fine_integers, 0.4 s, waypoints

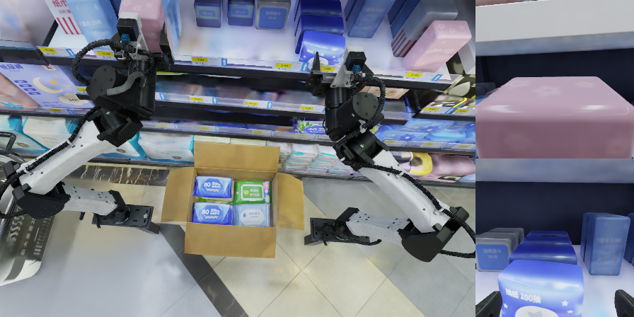R 338 -238 495, 98 0 18, 0 -100 2, 93. L 327 210 559, 96 6 26, 7 -100 -5, 74. Camera -149 -21 966, 39 1 -92, 7 -100 2
33777,-23818,49457,20060,199,24020,9310,32725,20958,55906,-18551,-88,-24274,7438

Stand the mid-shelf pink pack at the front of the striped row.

33791,-23847,49463,20059,199,24024,9400,30988,37126,56899,-18437,-8,-25217,6328
